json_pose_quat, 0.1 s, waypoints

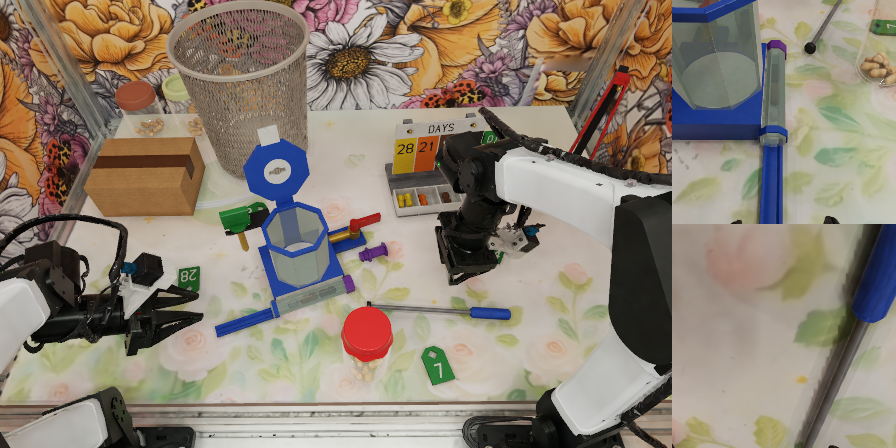R 261 -193 82, -3 12 -99, -99 -12 2, 41. L 176 212 124, 31 -83 -46, -94 -35 0, 36. Camera -123 -23 721, 60 3 -80, 0 -100 -3
{"right": {"position": [0.261, -0.193, 0.082], "rotation": [0.034, -0.747, 0.662, 0.050], "gripper": 0.041}, "left": {"position": [0.176, 0.212, 0.124], "rotation": [0.295, 0.702, -0.488, 0.428], "gripper": 0.036}}

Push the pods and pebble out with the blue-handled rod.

{"right": {"position": [0.235, -0.237, 0.071], "rotation": [0.060, -0.707, 0.703, 0.046], "gripper": 0.040}, "left": {"position": [0.176, 0.212, 0.125], "rotation": [0.295, 0.700, -0.492, 0.425]}}
